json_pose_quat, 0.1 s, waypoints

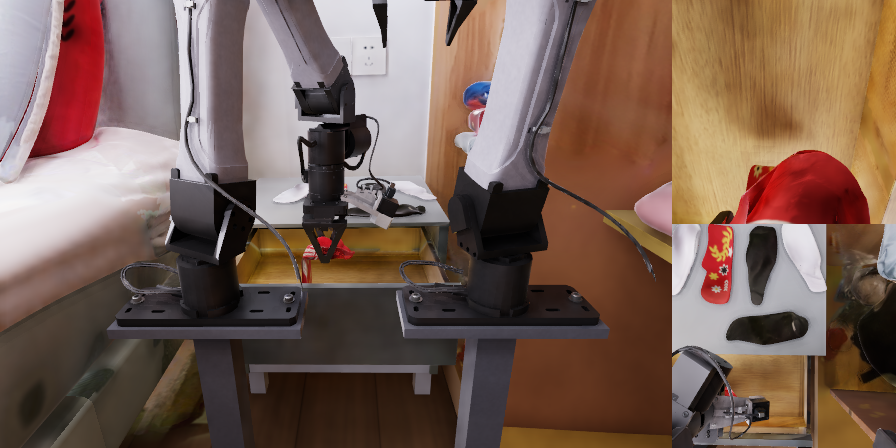R 276 -101 634, 47 0 -88, 1 -100 0, 92. L 220 41 313, -4 2 -100, -100 1 4, 56. Camera -409 -1 594, 93 4 -35, 3 -100 -3
{"right": {"position": [0.276, -0.101, 0.634], "rotation": [0.001, -0.970, -0.004, -0.242], "gripper": 0.092}, "left": {"position": [0.220, 0.041, 0.313], "rotation": [0.007, 0.702, -0.712, -0.022], "gripper": 0.056}}

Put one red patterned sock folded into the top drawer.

{"right": {"position": [0.276, -0.102, 0.635]}, "left": {"position": [0.224, 0.033, 0.307], "rotation": [0.000, 0.702, -0.712, -0.007], "gripper": 0.050}}
